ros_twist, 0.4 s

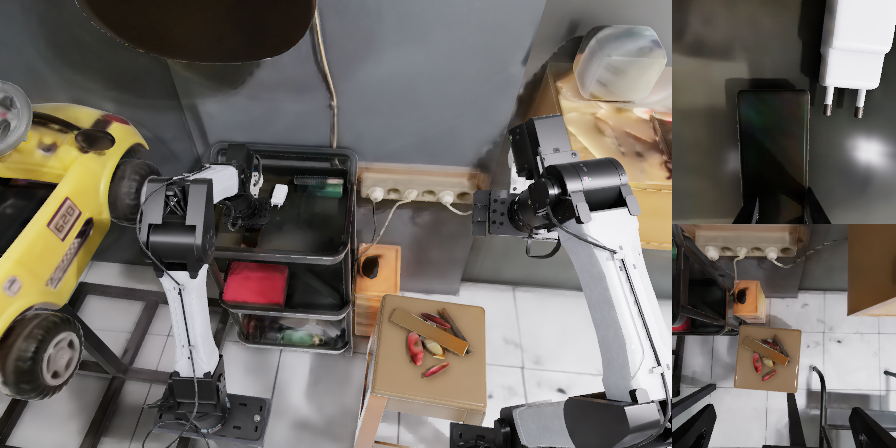R 271 -214 317, 48 1 -88, 3 -100 0, 95. L 443 294 17, 27 -2 -96, 3 -100 3, 29. Camera -215 -20 920, 60 11 -79, 13 -99 -3

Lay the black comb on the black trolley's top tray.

right_twist: {linear: {x: 0.000, y: 0.000, z: 0.000}, angular: {x: 0.00, y: 0.00, z: 0.00}}
right_gripper: {position: 0.095}
left_twist: {linear: {x: -0.001, y: -0.001, z: -0.001}, angular: {x: 0.00, y: 0.00, z: -0.01}}
left_gripper: {position: 0.052}
